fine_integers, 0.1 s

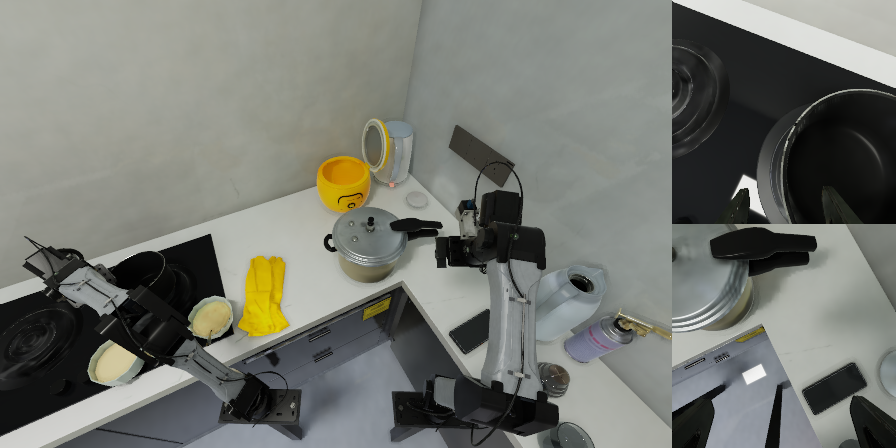R 275 -267 318, 51 1 -86, 1 -100 -1, 92. L 253 705 185, 39 48 -78, 78 -63 0, 49. Camera -128 5 893, 66 3 -75, 2 -100 -2
27525,-26705,31833,-30187,-167,-8303,9220,25307,70542,18497,-24604,-11781,-8565,4867

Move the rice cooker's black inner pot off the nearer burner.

27526,-26705,31836,-30186,-166,-8305,9220,25592,70803,17723,-24604,-11781,-8565,3756
